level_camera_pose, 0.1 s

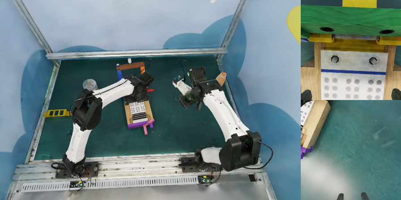R 161 757 475, -26 91 33, 80 0 61, 18. L -82 874 554, -8 95 29, 96 0 27, 90. Camera 946, 0 84 54, 100 0 0
R540689369474591533580500561018 L480719389492595529596500527090

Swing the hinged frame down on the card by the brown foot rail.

L481698386496594533597495526091
